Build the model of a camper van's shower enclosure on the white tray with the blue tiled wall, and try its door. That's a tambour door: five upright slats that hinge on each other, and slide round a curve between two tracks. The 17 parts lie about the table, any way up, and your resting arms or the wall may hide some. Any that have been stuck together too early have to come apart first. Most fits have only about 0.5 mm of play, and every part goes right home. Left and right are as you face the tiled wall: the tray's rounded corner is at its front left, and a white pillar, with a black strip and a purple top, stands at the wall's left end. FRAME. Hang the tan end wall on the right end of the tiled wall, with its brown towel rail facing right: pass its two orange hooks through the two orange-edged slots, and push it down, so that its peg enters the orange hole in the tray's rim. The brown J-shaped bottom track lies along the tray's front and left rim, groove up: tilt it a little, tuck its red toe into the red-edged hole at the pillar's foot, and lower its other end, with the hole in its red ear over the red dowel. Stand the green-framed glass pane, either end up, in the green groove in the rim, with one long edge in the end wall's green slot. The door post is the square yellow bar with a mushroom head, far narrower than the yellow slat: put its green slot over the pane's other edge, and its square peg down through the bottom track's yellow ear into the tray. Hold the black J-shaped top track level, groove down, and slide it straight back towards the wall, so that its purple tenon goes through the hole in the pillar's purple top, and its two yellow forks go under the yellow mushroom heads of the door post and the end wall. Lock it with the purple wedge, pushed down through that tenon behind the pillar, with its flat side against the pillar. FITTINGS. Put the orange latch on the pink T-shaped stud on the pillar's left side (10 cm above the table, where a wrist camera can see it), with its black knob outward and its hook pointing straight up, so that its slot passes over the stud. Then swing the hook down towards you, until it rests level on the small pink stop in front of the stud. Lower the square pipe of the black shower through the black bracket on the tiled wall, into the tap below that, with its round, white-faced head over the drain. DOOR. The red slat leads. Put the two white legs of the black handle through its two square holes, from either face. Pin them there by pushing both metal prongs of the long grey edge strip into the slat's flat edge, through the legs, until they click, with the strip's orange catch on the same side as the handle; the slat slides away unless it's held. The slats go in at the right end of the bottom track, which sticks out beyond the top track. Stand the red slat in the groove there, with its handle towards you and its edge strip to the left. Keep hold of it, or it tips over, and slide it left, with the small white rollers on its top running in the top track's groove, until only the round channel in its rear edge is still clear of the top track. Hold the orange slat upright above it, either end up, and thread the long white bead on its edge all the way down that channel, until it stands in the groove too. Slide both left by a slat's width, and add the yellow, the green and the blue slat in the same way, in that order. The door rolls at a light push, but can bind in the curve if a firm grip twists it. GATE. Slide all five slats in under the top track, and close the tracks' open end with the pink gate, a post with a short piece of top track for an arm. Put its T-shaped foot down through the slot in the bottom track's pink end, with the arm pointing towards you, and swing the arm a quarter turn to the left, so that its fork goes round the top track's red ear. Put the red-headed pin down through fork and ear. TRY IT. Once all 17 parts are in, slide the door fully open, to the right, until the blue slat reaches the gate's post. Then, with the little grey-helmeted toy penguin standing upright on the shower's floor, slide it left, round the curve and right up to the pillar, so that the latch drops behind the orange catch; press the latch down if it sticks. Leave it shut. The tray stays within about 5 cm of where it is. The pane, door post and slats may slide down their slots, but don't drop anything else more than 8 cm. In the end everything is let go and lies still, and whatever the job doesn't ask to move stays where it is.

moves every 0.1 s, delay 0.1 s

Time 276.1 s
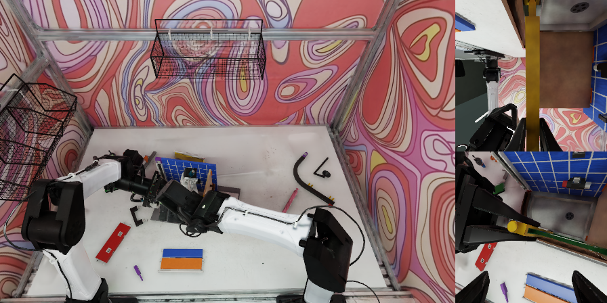C551 R465674336463577553592537510085 L458683349592535485518497598012

L501502501
L501504500
L501505500
L501506500500500502490
L501508500
L501509500
L501510500
L501511499
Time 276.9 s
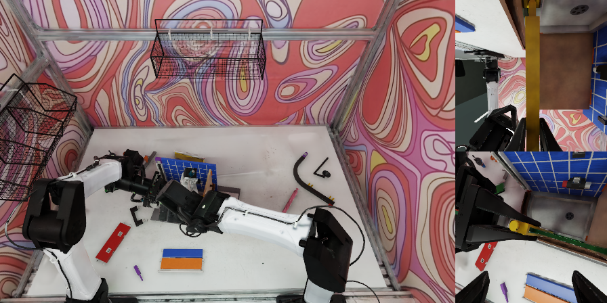C551 R465674336463577553592537510085 L458684349592535485518497598012

L501510499
L501509498
L501509498
L501509498
L501509498
L501509498
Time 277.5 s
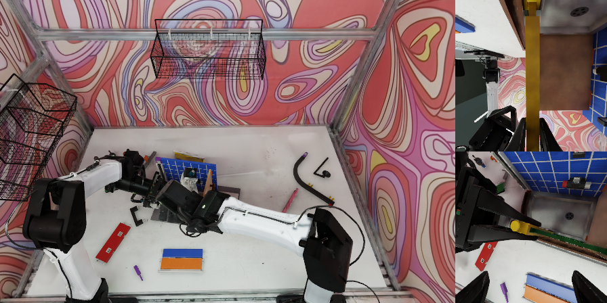C551 R465674336463577553592537510085 L458685349592535485517497598012

L501505500
L501504499
L501503499
hold
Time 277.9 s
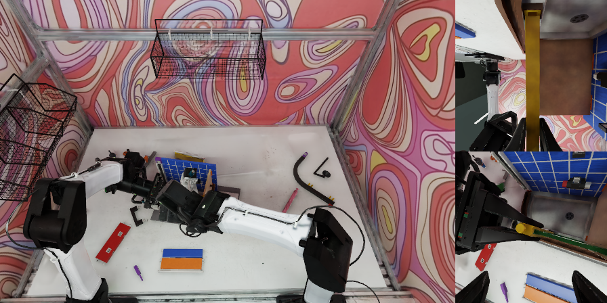C551 R465674336463577553592537510085 L459686348592536485518497598012

hold
hold
hold
L500499500500500500514
L500499500500500500508
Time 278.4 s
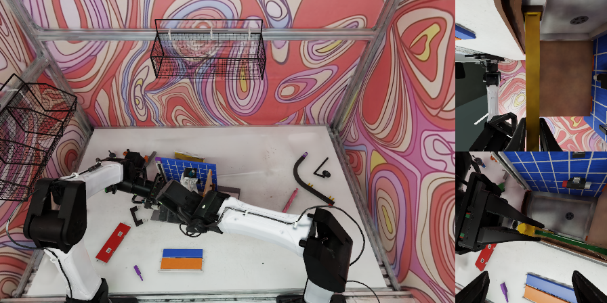C551 R465674336463577553592537510085 L459686348592537484518496598017

L500499500500500500506
hold
L498499501
hold
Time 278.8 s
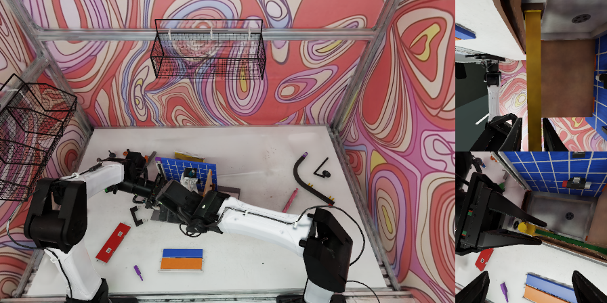C551 R465674336463577553592537510085 L459686348592537484519496598020

hold
R513495494496499500500 L490496502
R525489489491498499500 L481493504
R539485492490497497492 L476490505502500501500
R548479497492496496492 L475489504506501502500
R551479503494496494495 L479490499507503504500
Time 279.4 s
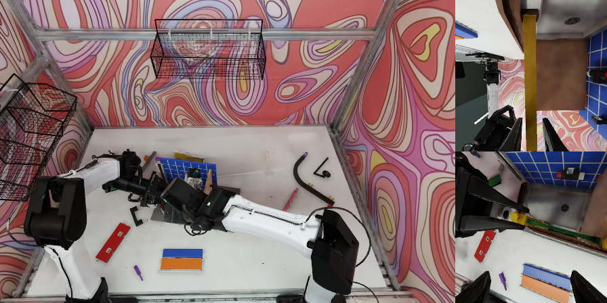C551 R473670335464581546593536508078 L453684350592537486517494598020

R550487506495494492494 L483492497510505505500
R548494509496492491494 L485493498512506507500
R547495511497491491500 L487494498514507507500
R547496512498491491494 L487492498516507508500
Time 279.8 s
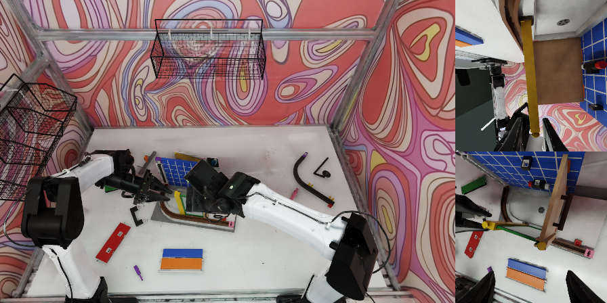C551 R487668341470586541595529509071 L450683350589542485523486596020

R546497512498490492494 L486491498517507508500
R545498512499489492500 L486489499518507509500
R545502511498488493494 L486487500518507509500
R545505510498487492494 L486487500519507509500
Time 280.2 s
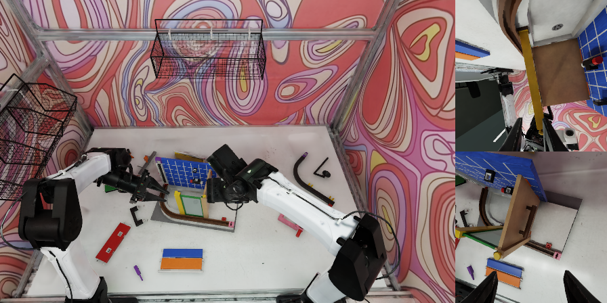C551 R499669346474589538597522513065 L447682349586549485530477593020

R544508508497487492500 L486488499518507509500
R544512506496486493493 L485489499518507509500
R543515505496485493494 L485489500518507509500
R543518505495485493500 L485489501518507510500
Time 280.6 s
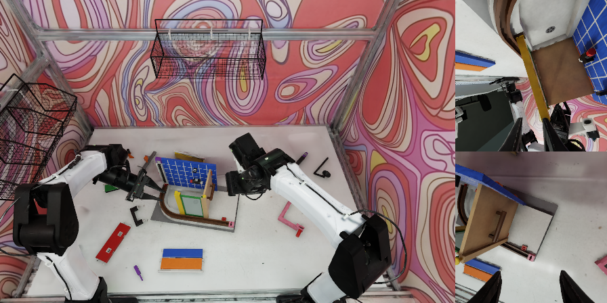C551 R512670353477591534597516520056 L445681349581556487537467587020

R542519504495485494494 L485488501518507510500
R541521504494485495494 L485488501519507510500
R541524503494485495500 L485488501519507510500
R540524502494485497493 L484489502518508510500
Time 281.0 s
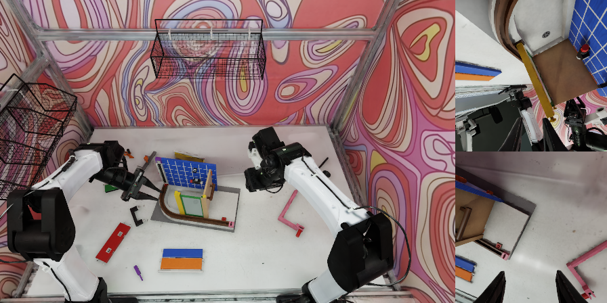C551 R527675358480593530595511530049 L442679349575565490547458578020

R540523501495484498493 L484489502518508511500
R539522501496485499500 L484489503518508511500
R539521500497484500494 L484488502519508511500
R538521500497484501494 L483487502519508511500
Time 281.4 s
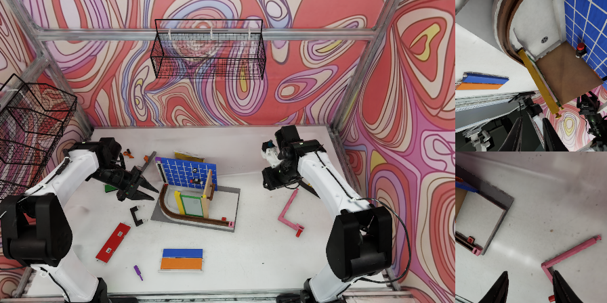C551 R539679362480594526592509537042 L439678348570571492555453569020

R537520501498485502500 L483487503519508511500
R537520501500485503500 L482487503518508511500
R536518501502485503500 L482488504518508512500
R535517502503484504500 L482487504518508512500
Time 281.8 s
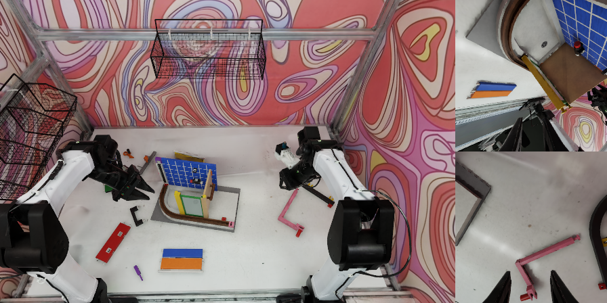C551 R555685365477594524588509547039 L436676348563578497565450558020

R535518503505484504500 L482487504518508512500
R535518503506484504500 L482486504518509512500
R535516504508485505500 L482486504518509513500
R534516504509485504500 L481486504518509513500
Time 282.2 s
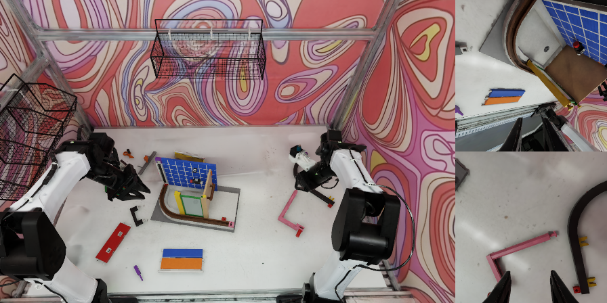C551 R569690367473593527582507556039 L433674348556583502573450546020

R533518505510485504500 L481486504518509513500
R533517506511485504500 L481485505518509513500
R529523507512485504500 L481485505518509514500
R524526509513486503500 L481485505517509514500
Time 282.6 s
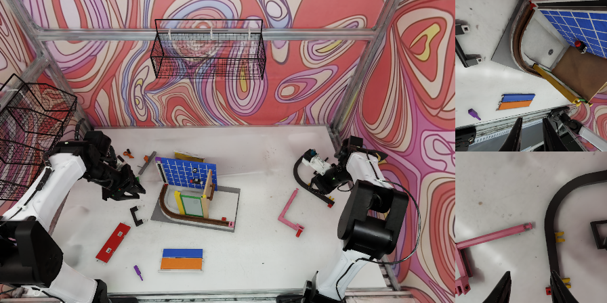C551 R582696369470590532576503565039 L429672347548588506581453534020

R518526510513487503500 L482485506517509513500
R509521506510490503500 L485486506514507511500
R502512502506493503500 L483485506516508513500
R497505499504495504500 L480482506518510516500
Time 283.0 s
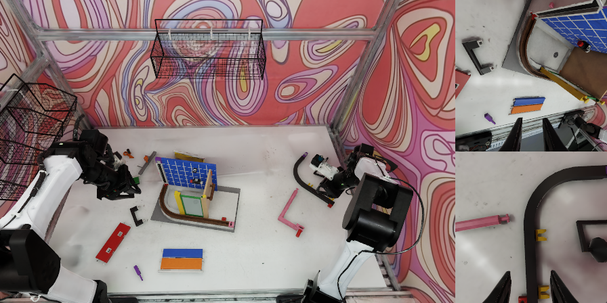C551 R587702372468587537571496570039 L427671347542590510587457526020

R495503497502496504500 L478480505519511517500
R494503495501497505500 L478480506519511517500
R495504494500498505500 L480482506517510516500
R495504493499499505500 L484485507513507512500
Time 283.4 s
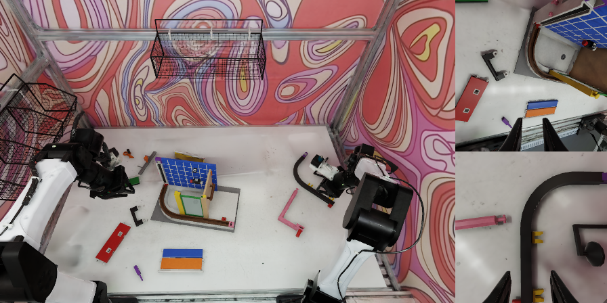C551 R587702372467586539569494572039 L423668346531593517593466512020

R495504493499500504500 L486486507512507511500
R496504494499500503500 L486485507512506511500
R497502496 L486484507513507512500
L485482507514507512500
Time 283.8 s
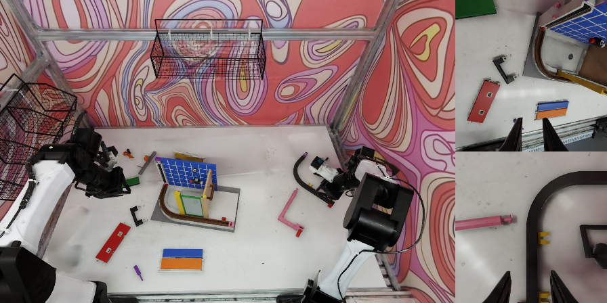C551 R586703371464585538569497572039 L420667346525595519596474505020

L487482507513506511500
L489484508511504508500
L492486508510503506500
L493487508509502505500
